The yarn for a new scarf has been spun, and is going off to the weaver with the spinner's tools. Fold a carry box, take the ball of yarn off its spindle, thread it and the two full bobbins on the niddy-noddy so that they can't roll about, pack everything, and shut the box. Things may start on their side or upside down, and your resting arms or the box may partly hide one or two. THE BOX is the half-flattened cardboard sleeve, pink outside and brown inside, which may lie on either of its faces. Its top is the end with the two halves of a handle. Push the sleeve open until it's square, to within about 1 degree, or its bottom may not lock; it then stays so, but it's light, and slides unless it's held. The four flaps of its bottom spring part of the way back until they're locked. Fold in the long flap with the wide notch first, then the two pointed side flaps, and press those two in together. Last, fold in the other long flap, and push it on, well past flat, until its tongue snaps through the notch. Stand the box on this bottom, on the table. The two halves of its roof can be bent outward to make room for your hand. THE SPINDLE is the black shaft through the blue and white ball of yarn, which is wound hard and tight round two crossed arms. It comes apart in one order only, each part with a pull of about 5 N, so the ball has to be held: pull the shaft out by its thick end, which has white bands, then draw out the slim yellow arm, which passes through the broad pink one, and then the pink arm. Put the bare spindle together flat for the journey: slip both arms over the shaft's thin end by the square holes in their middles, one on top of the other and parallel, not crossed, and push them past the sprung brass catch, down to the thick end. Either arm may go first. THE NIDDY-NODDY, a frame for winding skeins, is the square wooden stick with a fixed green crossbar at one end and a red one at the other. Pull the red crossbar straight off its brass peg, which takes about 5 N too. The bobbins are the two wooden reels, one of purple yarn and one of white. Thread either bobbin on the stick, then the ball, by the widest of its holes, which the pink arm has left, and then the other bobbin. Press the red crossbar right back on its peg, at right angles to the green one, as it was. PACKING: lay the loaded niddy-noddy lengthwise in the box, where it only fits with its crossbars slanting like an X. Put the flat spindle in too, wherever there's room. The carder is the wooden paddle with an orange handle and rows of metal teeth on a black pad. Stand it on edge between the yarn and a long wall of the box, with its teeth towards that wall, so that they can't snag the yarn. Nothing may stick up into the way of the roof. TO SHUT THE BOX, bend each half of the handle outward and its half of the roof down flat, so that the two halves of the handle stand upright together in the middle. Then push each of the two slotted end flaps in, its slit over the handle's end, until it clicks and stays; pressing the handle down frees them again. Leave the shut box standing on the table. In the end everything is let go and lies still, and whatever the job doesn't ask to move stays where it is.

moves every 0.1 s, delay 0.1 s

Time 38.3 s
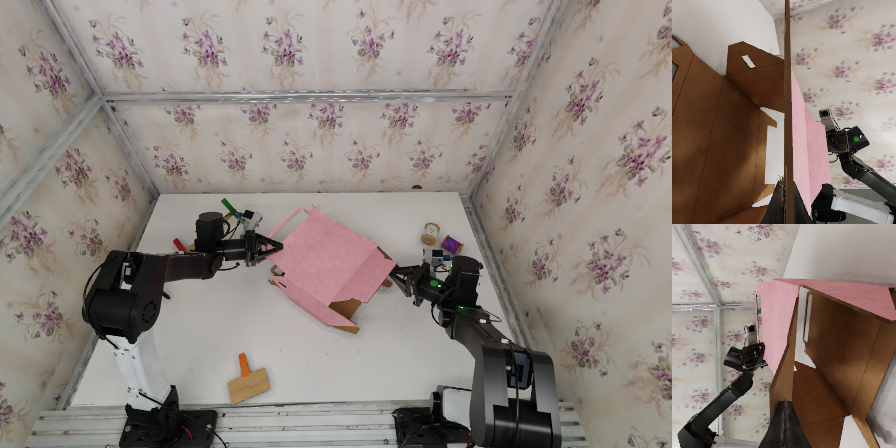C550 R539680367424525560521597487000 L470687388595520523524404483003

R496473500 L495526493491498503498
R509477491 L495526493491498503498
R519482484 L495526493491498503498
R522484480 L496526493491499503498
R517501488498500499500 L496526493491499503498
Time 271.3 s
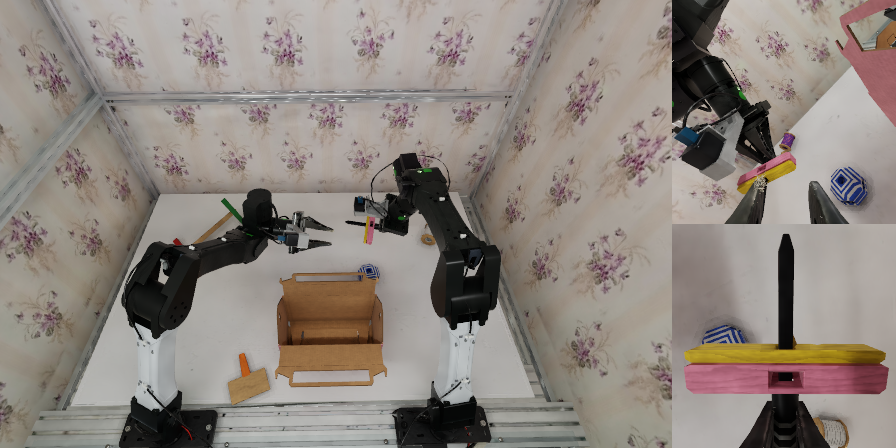C550 R536676397470592527516477596015 L504666380599505486487573432032

R473421469521502509490
R474420467522501510490
R477424464521501511490
R479426462521501512490
R478437459517500512490
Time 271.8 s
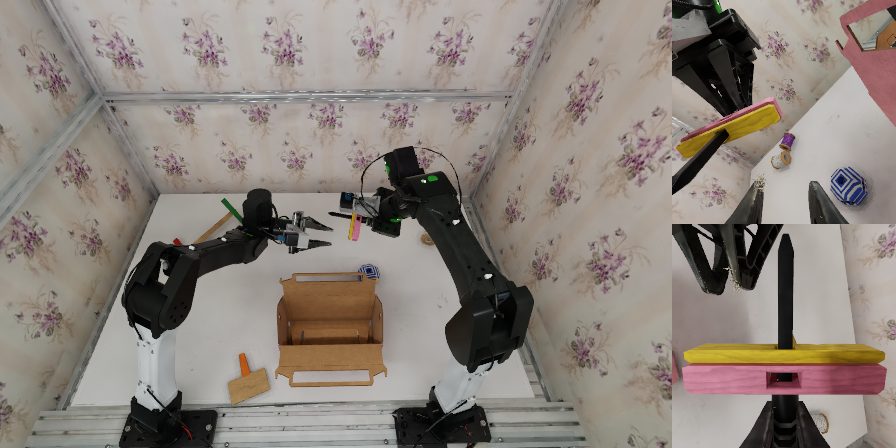C550 R525653382462582543517460590015 L504666380599505486487573432032

R476445456514500511490
R469464453507498507490
R464479451501497503490
R464496446495496498490
R467506443491497494490
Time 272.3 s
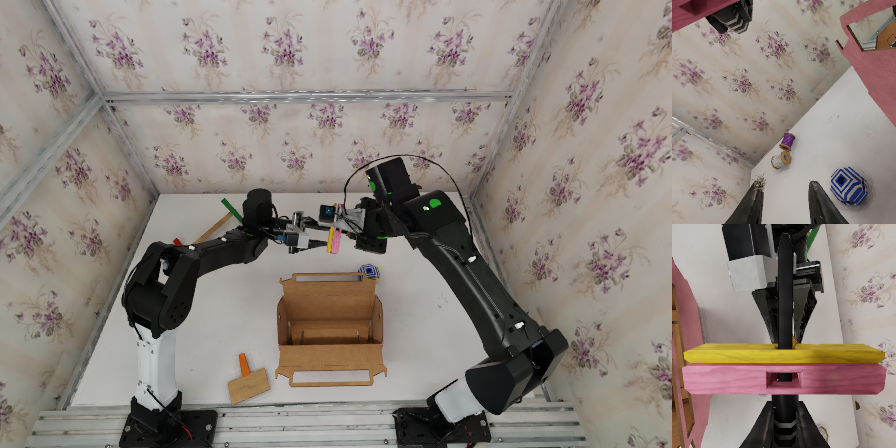C550 R510644362455579542510458590015 L504666380599505486487573432032

R475507440491497491490
R480507440492497489490
R488505444494498488490
R492505448495498487490
R501512463491502486490
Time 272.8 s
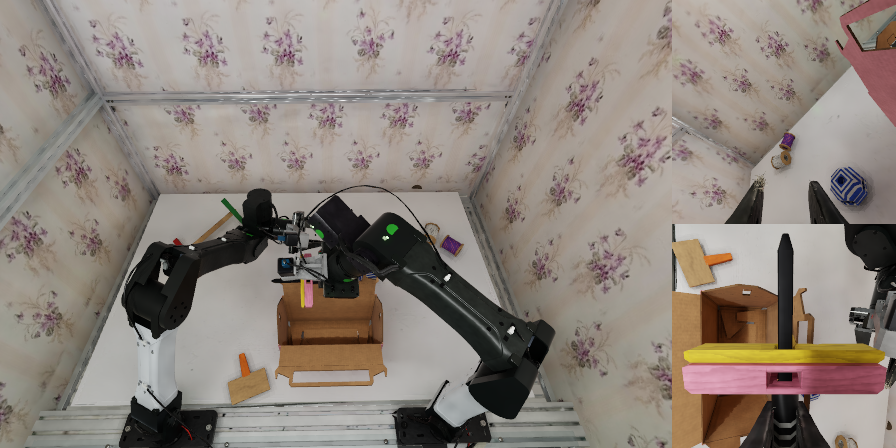C550 R499652335466591524491472595015 L504666380599505486487573432032

R508520476487505485490
R514529494482509485490
R517533504479510487490
R514534511484509493490
R509534513489507498490
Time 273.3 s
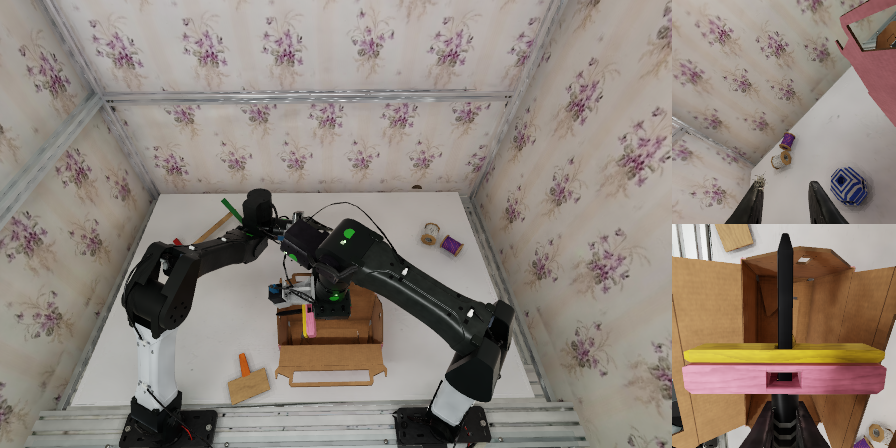C550 R502666333490599504495495600015 L504666380599505486487573432032

R503520505494502502490
R496506503498500504490
R493496503500499506490
R494494502501499506490
R496494501501499505490
